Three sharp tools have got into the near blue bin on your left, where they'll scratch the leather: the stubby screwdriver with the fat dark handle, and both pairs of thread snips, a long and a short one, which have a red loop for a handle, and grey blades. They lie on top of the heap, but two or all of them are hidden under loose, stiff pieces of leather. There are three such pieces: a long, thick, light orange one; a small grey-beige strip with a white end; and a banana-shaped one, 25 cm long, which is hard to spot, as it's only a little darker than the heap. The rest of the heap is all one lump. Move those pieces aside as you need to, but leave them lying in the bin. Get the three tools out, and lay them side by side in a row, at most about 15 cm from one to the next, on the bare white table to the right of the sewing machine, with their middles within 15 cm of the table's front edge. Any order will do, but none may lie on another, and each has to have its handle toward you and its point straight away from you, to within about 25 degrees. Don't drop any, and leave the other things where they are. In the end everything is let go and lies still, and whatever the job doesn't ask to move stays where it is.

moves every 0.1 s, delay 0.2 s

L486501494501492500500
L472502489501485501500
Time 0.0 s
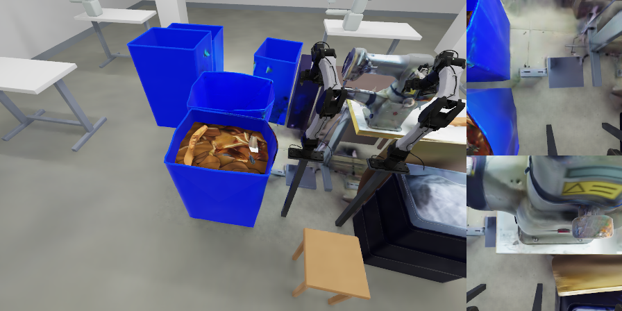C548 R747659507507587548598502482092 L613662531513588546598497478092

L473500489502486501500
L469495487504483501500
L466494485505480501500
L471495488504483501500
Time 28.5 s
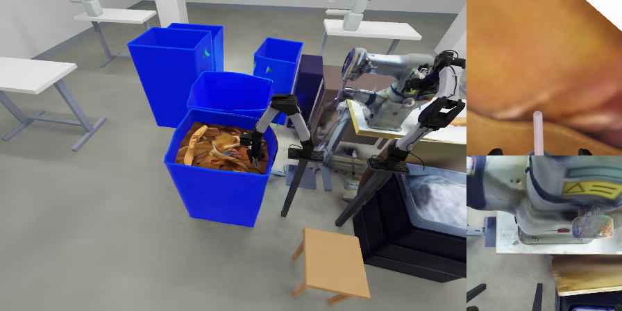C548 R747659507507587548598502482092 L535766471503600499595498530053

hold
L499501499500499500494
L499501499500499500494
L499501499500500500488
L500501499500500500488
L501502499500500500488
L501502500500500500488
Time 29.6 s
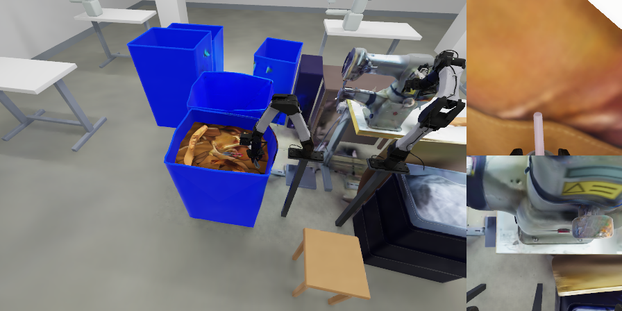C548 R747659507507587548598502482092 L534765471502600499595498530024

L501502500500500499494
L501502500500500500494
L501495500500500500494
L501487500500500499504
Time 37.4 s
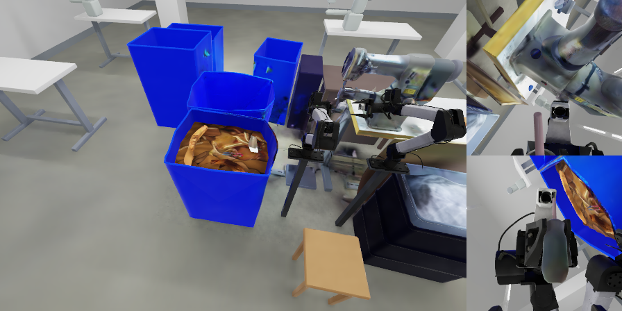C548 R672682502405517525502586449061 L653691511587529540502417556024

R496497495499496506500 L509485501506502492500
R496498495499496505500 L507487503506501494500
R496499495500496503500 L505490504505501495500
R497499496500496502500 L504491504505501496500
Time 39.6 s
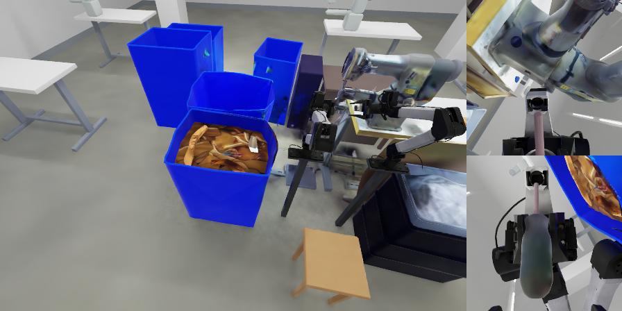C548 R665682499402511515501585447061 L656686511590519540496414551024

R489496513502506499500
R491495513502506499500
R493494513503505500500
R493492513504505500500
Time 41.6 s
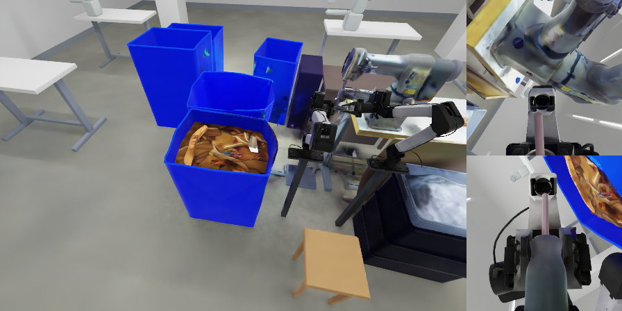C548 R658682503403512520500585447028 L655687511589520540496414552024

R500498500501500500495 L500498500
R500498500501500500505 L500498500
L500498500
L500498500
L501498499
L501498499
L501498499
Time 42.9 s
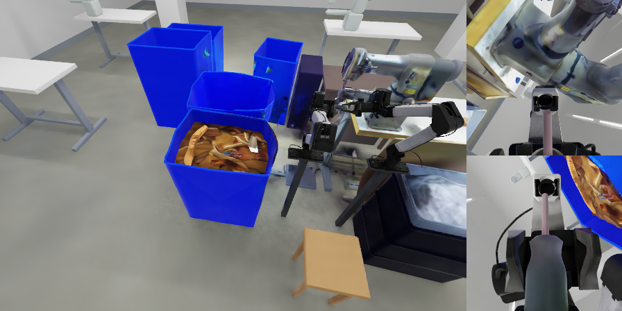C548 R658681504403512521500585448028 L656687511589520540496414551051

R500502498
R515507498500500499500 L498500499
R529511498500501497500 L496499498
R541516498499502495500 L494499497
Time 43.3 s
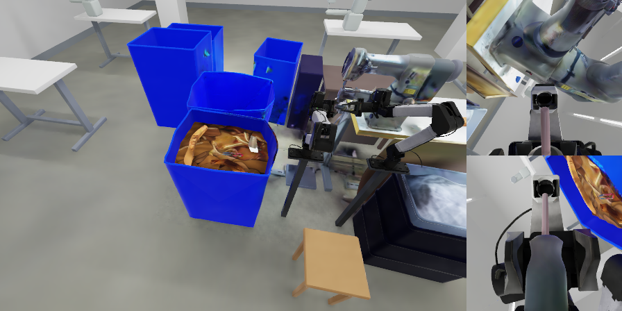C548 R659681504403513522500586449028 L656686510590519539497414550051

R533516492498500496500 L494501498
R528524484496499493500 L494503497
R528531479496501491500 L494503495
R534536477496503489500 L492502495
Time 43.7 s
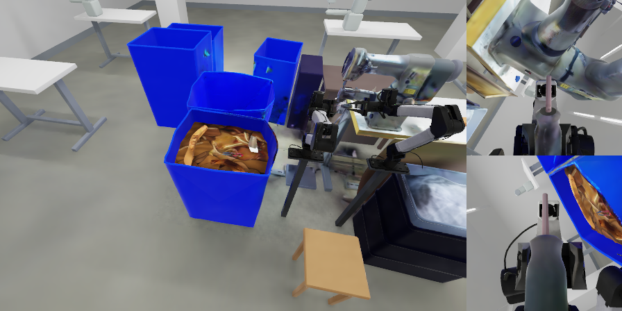C548 R669683507406516529500588452028 L655686511590519539497413550051

R526532480495502491500 L494502495
R524534480494502490500 L485511501495497503500
R526537480494503489500 L475521507492493507500
R533538481496505487500 L467529512490490509500
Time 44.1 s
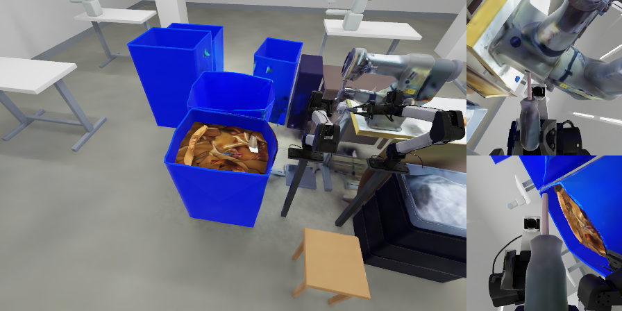C548 R678688504409525534507588453028 L652685510590519540497413549051

R525532483496504490500 L477526505490494507500
R524533482495503489500 L477529502489495507500
R527533482495504488500 L473528501489494508500
R534534483496506486500 L465528505489491509500
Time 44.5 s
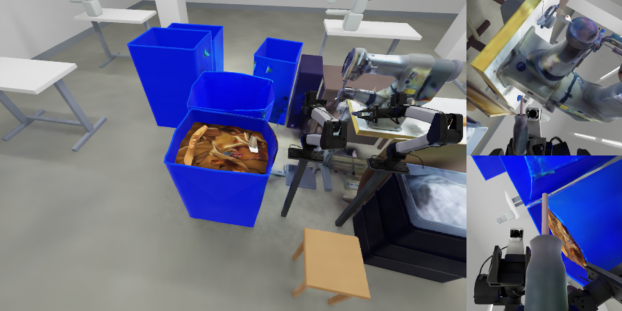C548 R687694502415535540515588454028 L643690515583528548498415553051

R524527484496504490500 L476524500490495507500
R523525483497502490500 L475524496489495507500
R525524483497502489500 L471524496488494507500
R532525484497503487500 L461524498488491509500
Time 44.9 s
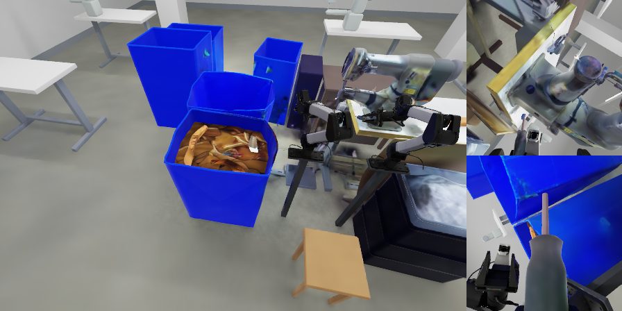C548 R697700501423545546523586454028 L633696519576538553500419559051

R523520485496502490500 L472521495489494507500
R524518485496500489500 L472523491488495507500
R528516487496500488500 L469521489487494508500
R536516488497501487500 L460523490485492509500
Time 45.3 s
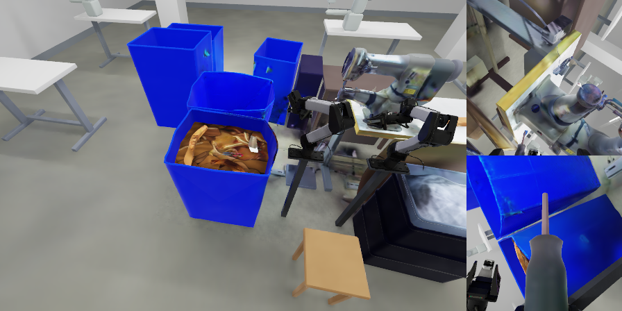C548 R706705499432554550532583454028 L622699522568546557500422562051

R525512488497500490500 L472520488486494507500
R525512486496498490500 L473520485486496506500
R529511486496498490500 L471520482485496506500
R539511487496499488500 L462520482483494507500
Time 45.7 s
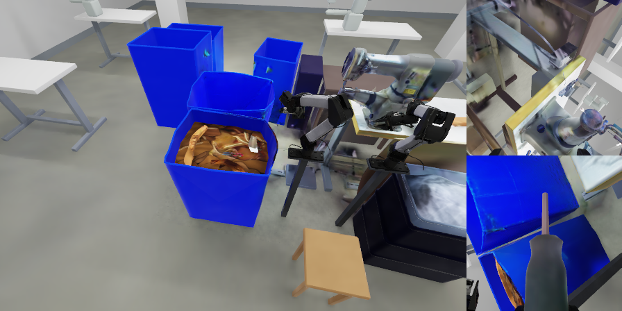C548 R719708499444564553545577455028 L608703523557556560502426567051

R527509488496498492500 L474518482485496505500
R525508486496496492500 L476517479484497504500
R527508486495496493500 L474518477483497503500
R536508486495497491500 L466518476482495504500
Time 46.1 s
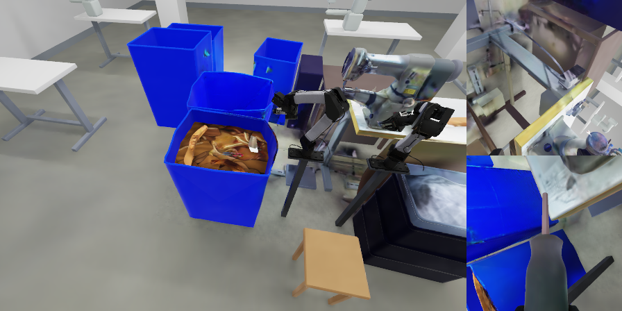C548 R731709498454571554555570455028 L596705523548565559504431572051

R525506487495497494500 L477516477484497502500
R524506487496496495500 L479516475484498502500
R526506486496496495500 L477516473483498501500
R534507486496496495500 L469516472482497502500
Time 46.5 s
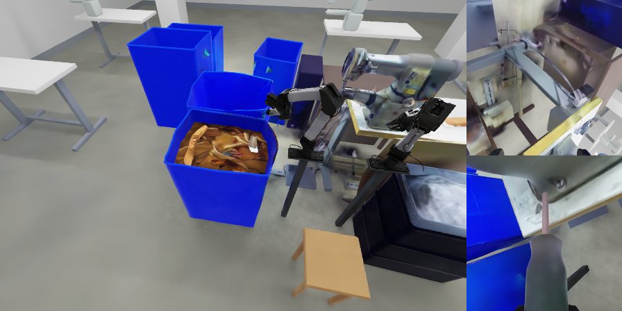C548 R742710497462576553564563456028 L585708521540572557506436577051

R523506488496496497500 L480515474483498500500
R523506488496496497500 L482515473483499500500
R525506488496496497500 L480515470482498499500
R534507487496497496500 L472516468481497500500
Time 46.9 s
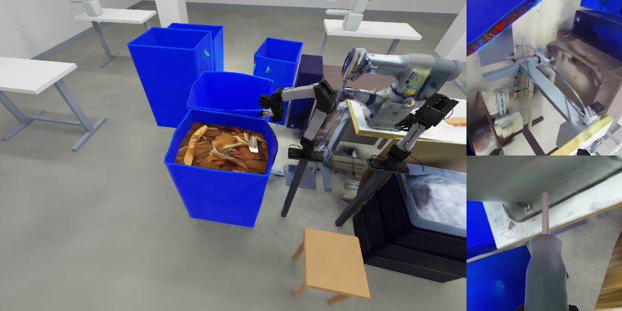C548 R755711496470580552572555457028 L572710517532580551508444583051

R523506488496497499500 L482514471484498498500
R522507489497496499500 L484514471483498498500
R525507490498496498500 L483515469483498497500
R533508489498496497500 L475516467482497498500
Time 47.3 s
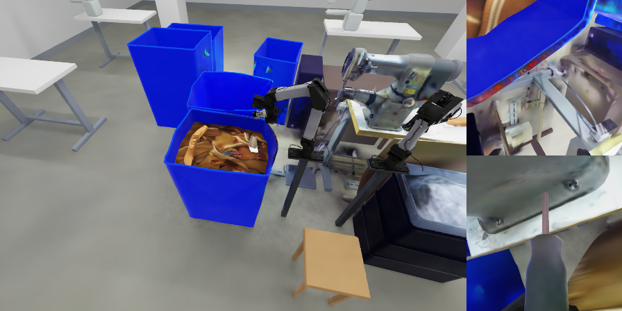C548 R766712495475583550577548458028 L561712514526585546508451587051

R524507490498497499500 L484515470484498497500
R525508492498497498500 L486515470484498496500
R528508493499497497500 L484515470483498496500
R536509494499497496500 L477516467482497497500
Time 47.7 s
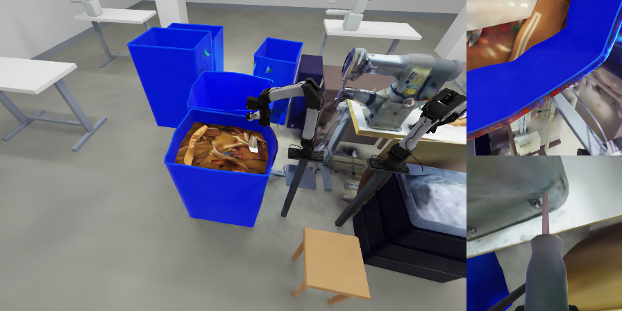C548 R777713493480585549582542461028 L550714510519590540508458590051

R527509494499498498500 L486515470484497496500
R527509495500497497500 L487515469484497496500
R530509496500497497500 L484516469484497496500
R537510496500497496500 L477518468483497496500
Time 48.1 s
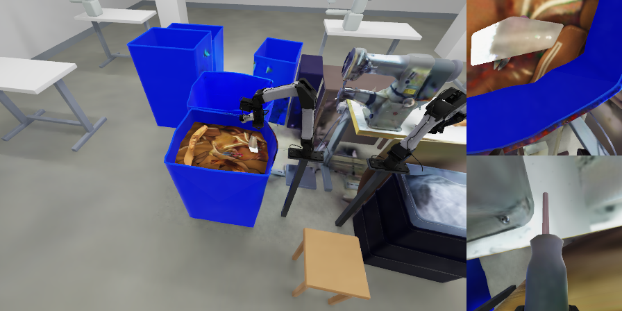C548 R788714493486586549586535463028 L539717506514593533508466594051

R528510496500498498500 L487517470485497495500
R527511497501498497500 L488519470485497495500
R530511500501497497500 L486519470484496496500
R538512501502497496500 L476521470484496497500
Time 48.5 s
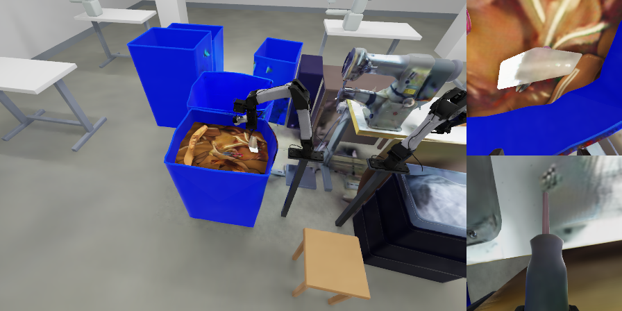C548 R799715494491587549590528466028 L528720502509596526506473596051

R529511500502498497500 L485519472485496496500
R527511502502498497500 L485521473486496496500
R529510505503497496500 L482522473486496496500
R538511509504497495500 L475525473486495498500
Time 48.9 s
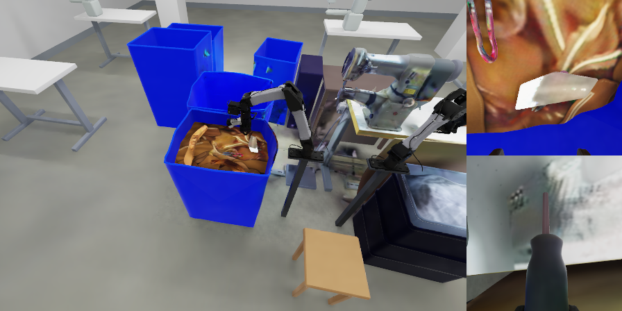C548 R810717495497586551593521470028 L518723498504598520504480598051

R528511506503498497500 L484523474487496496500
R526511509504498497500 L488529475487496496500
R527509514505497497500 L487534477488496497500
R532509519507496495500 L484539478488496498500
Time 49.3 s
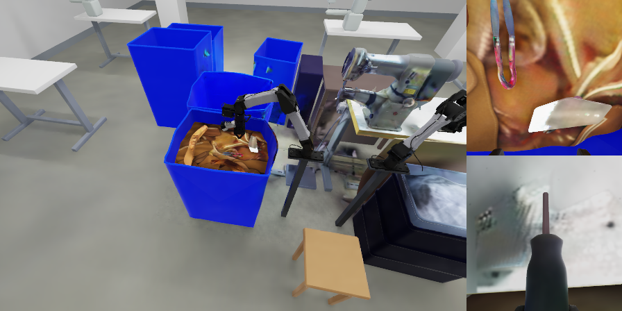C548 R821718499503585553596513474028 L508728495501599514502486599051

R525510517506496497500 L489535479489496497500
R515514517506496500500 L494533480490496497500
R510515517506497501500 L499530482491496497500
R507516519506497502500 L502530484492496496500
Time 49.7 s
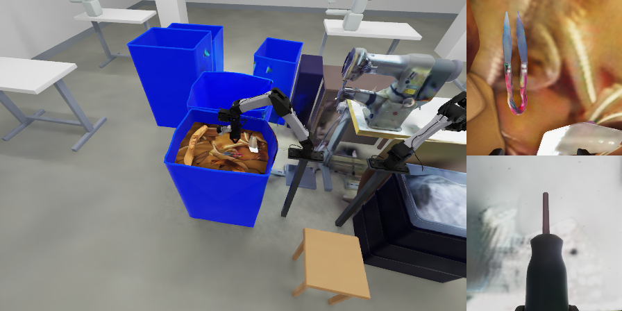C548 R832719503510583555597504476028 L502736493499600509501491600051

R503516519506497503500 L505530484492496495500
R502514518505497503500 L507529483492496495500
R500512516505497504500 L509526483492496495500
R500511514505498504500 L510525483493496494500
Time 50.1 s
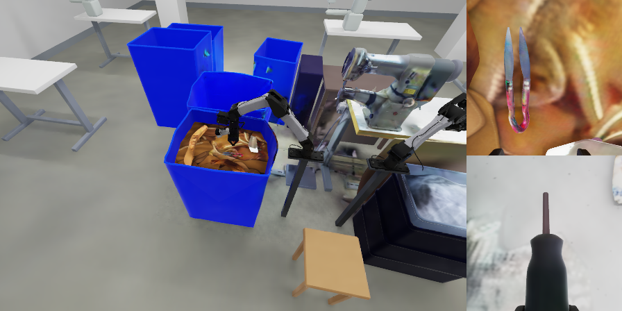C548 R836722507512581557598501478028 L499741493497600508501492600051

R499512513505498504500 L513526482493496493500
R498513513505498505500 L515528482492496492500
R498514513505498505500 L515528482492496492500
R497512511504498505500 L516525483492496492500
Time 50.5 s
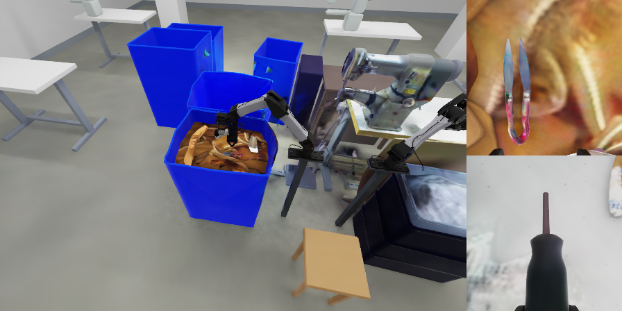C548 R838722509513580558598499479028 L497743493495600508501492600051

R495511509504499506500 L517522483492496492500
R494509507504499506500 L518519483493496492500
R493510506504499506500 L518518483493496492500
R493510506504499506500 L519519483493496492500
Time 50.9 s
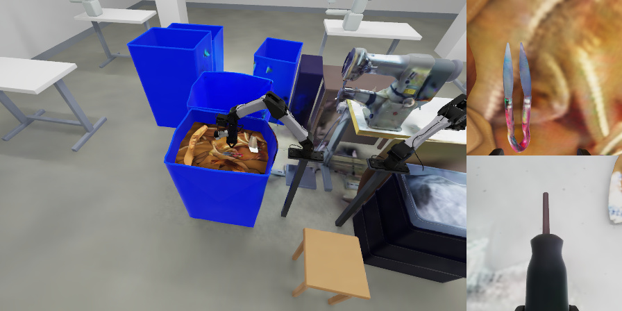C548 R839723510514580559598498480028 L497745493495600508501492600051

R493510506504499507500 L519519482492496492500
R493510504503499506500 L517517484493496492500
R494507503502500505500 L513511488495497494500
R496502501501500503500 L510505493497498496500
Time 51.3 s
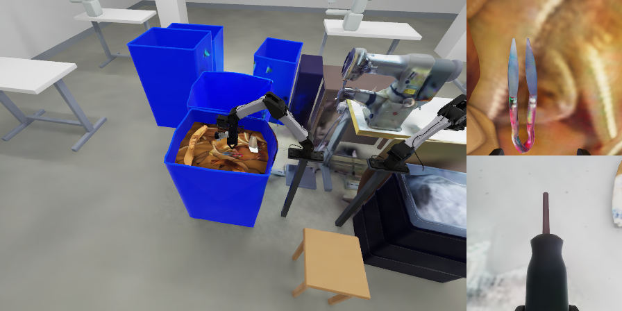C548 R838725511511579561598501481028 L498749491497600504499496600051

R497500500 L508500497498499497500
R498500500 L505498499
R498501499 L503497501
R498501499 L501497502
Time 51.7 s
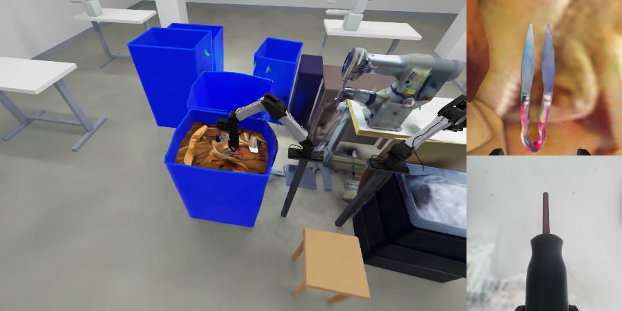C548 R838725512509578562598503481028 L501750488501600501497499600051

R498501499 L499497502
R498501499 L498497502
L498497502
L498497502
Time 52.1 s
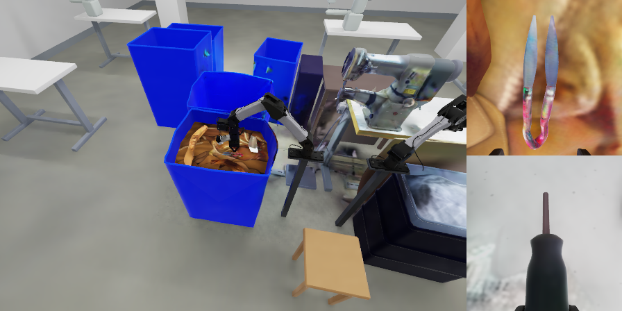C548 R838725512509578562598504481028 L501750488502600501497499600051

L498498502
L498497502
L498498502
L497497502
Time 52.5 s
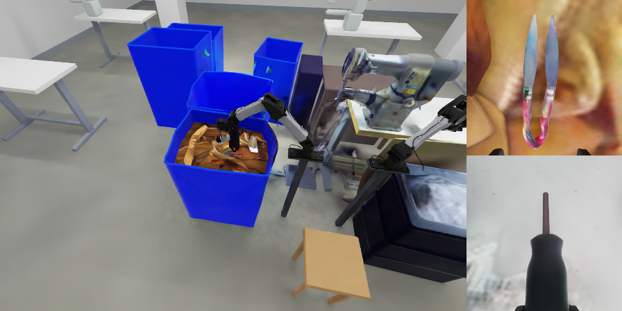C548 R837725512508578562598504481028 L501750488502600501497499600051

L497498502
L498498501
L497498501
L497498501
L497498501
L498498501
L499498501
L499499501
hold
R501503499
R500506499
R500508499
R500511499
R500514499
R500516499
R501517500
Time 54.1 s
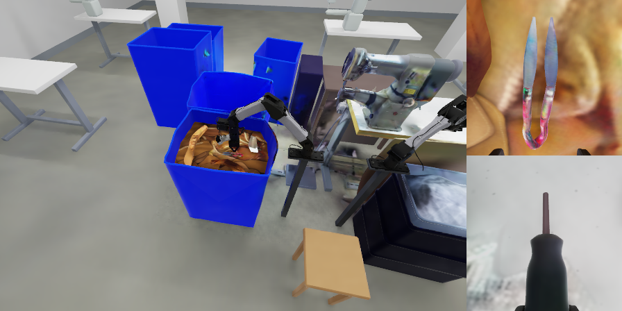C548 R837726511508578562598504481028 L501750488502600501497499600051

R501519500
R501520500
R500521499
R501520500
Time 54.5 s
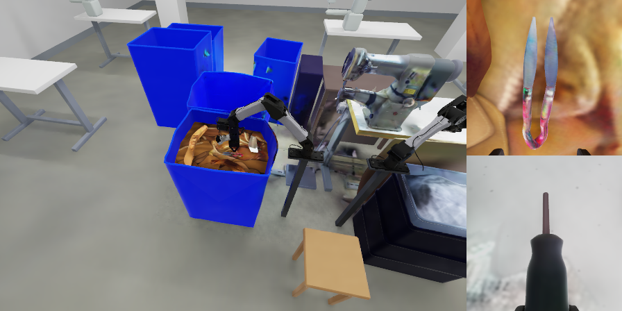C548 R837728511508578562598504481028 L501750488502600501497499600051

R501519500
R501519499
R500520499
R500520499
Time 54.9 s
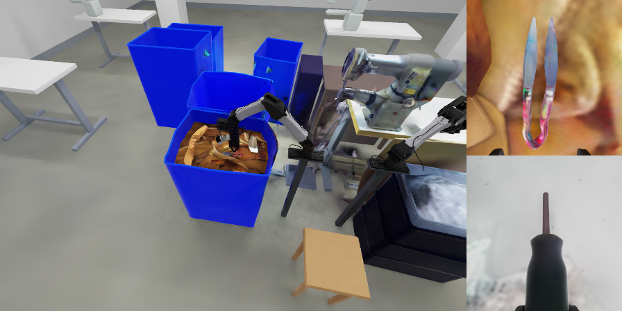C548 R837731512508578562598504481028 L501750488502600501497499600051

R500520499
R500520499
R499520499
R500500500
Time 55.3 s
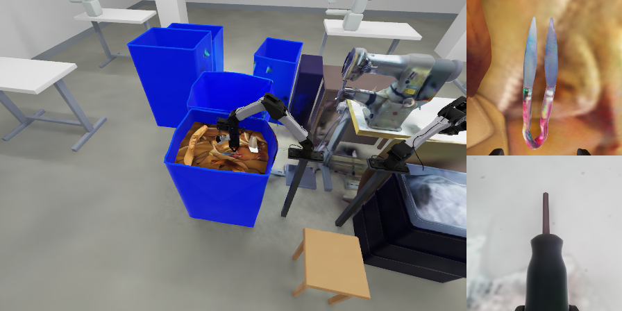C548 R837733512509578562598504481028 L501750488502600501497499600051

R500500500500500500500
hold
hold
R499501500500500500520
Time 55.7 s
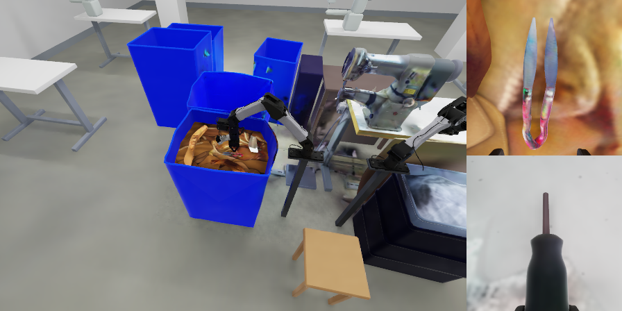C548 R838733512510577562598503481028 L501750488501600501497499600051

R500501500500500500520
R499501500500500500513
hold
hold
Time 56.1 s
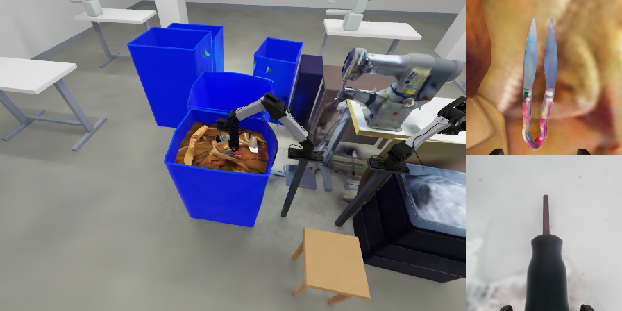C548 R838733512510577562598503481047 L501750488501600501497499600051

hold
R499491497
R499481495
R496461485
R495441476
R494426466501500497512
R500433471502500495512
